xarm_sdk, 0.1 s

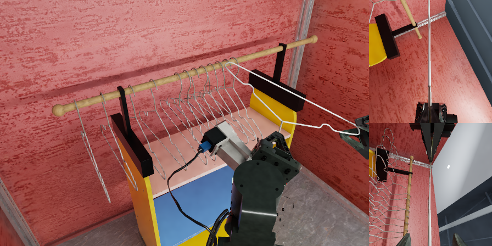R 228 -137 621, 42 87 26, -41 -7 91, 42. L 260 35 647, 57 -81 15, -36 -8 93, 2. Camera -2 351 952, 73 -37 -57, -47 -88 -3
right.set_servo_cartesian([227.6, -137.4, 621.1, 74.1, 19.4, 148.5])
right.set_gripper_position(384)
left.set_servo_cartesian([260.2, 34.8, 647.3, 80.9, -20.1, 38.1])
left.set_gripper_position(20)

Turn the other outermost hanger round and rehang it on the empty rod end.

right.set_gripper_position(405)
left.set_servo_cartesian([257.5, 35.5, 649.6, 80.5, -20.5, 37.7])
left.set_gripper_position(0)
